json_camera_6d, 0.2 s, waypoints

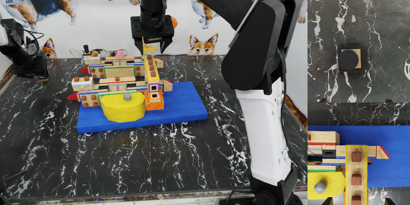R -6 -149 558, -5 47 88, 99 -9 11, 51. L -465 -111 800, -6 32 94, 99 -10 9, 55. Camera 505, 0 -74 -67
{"right": {"position": [-0.006, -0.149, 0.558], "rotation": [-0.134, -0.880, 0.456, 0.990, -0.094, 0.110], "gripper": 0.051}, "left": {"position": [-0.465, -0.111, 0.800], "rotation": [-0.122, -0.942, 0.314, 0.991, -0.097, 0.095], "gripper": 0.055}}

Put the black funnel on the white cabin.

{"right": {"position": [-0.006, -0.149, 0.558], "rotation": [-0.134, -0.880, 0.455, 0.990, -0.094, 0.110], "gripper": 0.052}, "left": {"position": [-0.470, -0.118, 0.798], "rotation": [-0.132, -0.950, 0.283, 0.989, -0.105, 0.108], "gripper": 0.056}}
